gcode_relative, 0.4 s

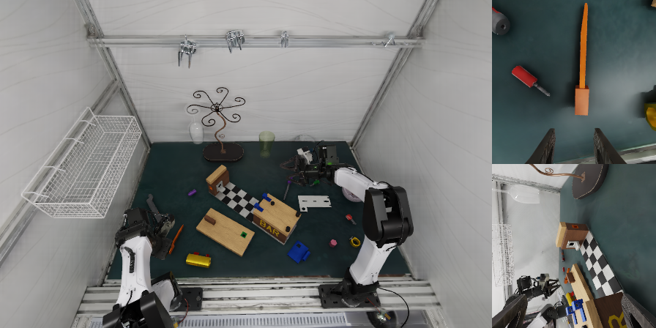R 427 -123 168, 25 89 -39, 6 -41 -91, 94. L 156 360 61, 21 -1 -98, -31 -95 -6, 37. Camera -135 66 887, 64 -2 -76, -2 -100 1

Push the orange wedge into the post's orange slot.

T1 G91 G1 X0.0 Y0.0 Z0.0 A0.0 B0.0 C0.0 S94.6
T2 G91 G1 X0.5 Y-0.5 Z-0.1 A0.0 B-0.1 C0.2 S36.8
